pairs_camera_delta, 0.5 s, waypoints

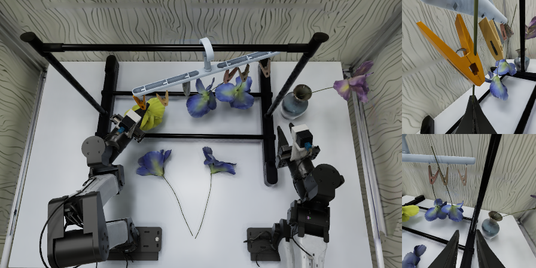R 223 -12 779, -22 -86 46, 97 -24 2, 30. L -155 -76 832, 60 -78 19, 77 63 13, 1. Camera 974, -2 -33 -94

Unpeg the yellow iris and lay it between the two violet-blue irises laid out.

R: position x=+0 y=+0 z=+0 rotation rx=+0.0 ry=-0.1 rz=+0.0 grip=+1 | L: position x=+15 y=+17 z=+52 rotation rx=+13.2 ry=-22.4 rz=+7.8 grip=-1
